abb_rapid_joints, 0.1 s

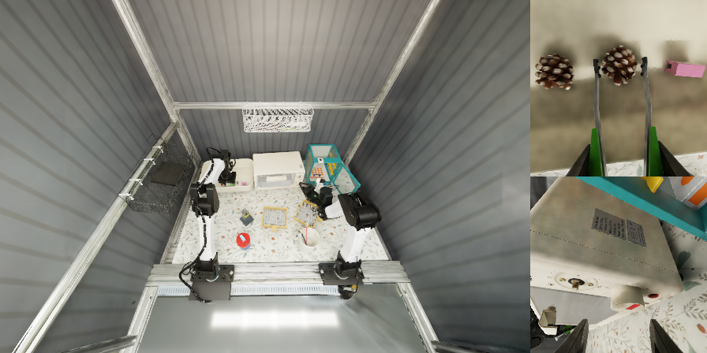R joints 8 112 35 64 -21 62, 447 -183 96, 86 47 -21, 2 -44 -90, 53. L joints -3 133 123 -72 1 0, 481 274 92, 12 -2 -99, -7 -100 1, 48. Camera -115 49 882, 63 0 -77, -1 -100 -1
T_ROB_R: MoveAbsJ [7.6,111.8,35.3,64.0,-20.8,62.1], vmax, fine, tool0;
T_ROB_R: g_MoveTo 53.3;
T_ROB_L: MoveAbsJ [-3.0,132.8,122.5,-72.5,0.7,0.1], vmax, fine, tool0;
T_ROB_L: g_MoveTo 48.1;

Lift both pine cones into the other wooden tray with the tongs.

T_ROB_R: g_MoveTo 54.3;
T_ROB_L: MoveAbsJ [-3.1,134.1,123.9,-71.9,0.8,0.5], vmax, fine, tool0;
T_ROB_L: g_MoveTo 46.7;
